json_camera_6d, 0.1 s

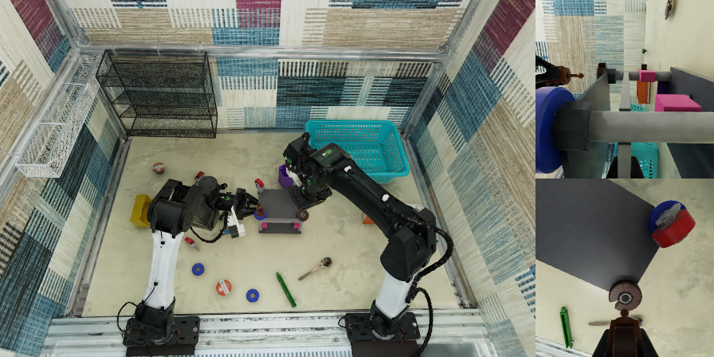R 106 73 922, -7 45 89, 90 -36 26, 19. L -16 94 1033, 99 14 -8, -1 57 82, 6. Camera 982, 1 -57 -82
{"right": {"position": [0.106, 0.073, 0.922], "rotation": [-0.434, -0.816, 0.382, 0.898, -0.357, 0.257], "gripper": 0.019}, "left": {"position": [-0.016, 0.094, 1.033], "rotation": [-0.156, 0.813, -0.561, -0.014, 0.567, 0.824], "gripper": 0.006}}

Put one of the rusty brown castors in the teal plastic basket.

{"right": {"position": [0.126, 0.021, 0.925], "rotation": [-0.375, -0.857, 0.355, 0.924, -0.314, 0.218], "gripper": 0.000}, "left": {"position": [-0.015, 0.097, 1.039], "rotation": [-0.129, 0.800, -0.587, -0.022, 0.589, 0.808], "gripper": 0.000}}
